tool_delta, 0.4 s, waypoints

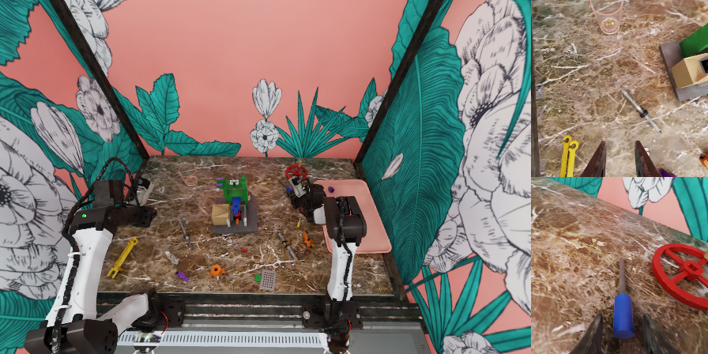R 139 884 632, -48 39 79, 82 -11 56, 35. L -380 689 395, 11 82 57, 98 0 -19, 28. Camera 910, 1 78 63, 100 -2 0

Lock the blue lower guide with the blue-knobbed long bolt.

R503501499500501500465 L500500500500500500499
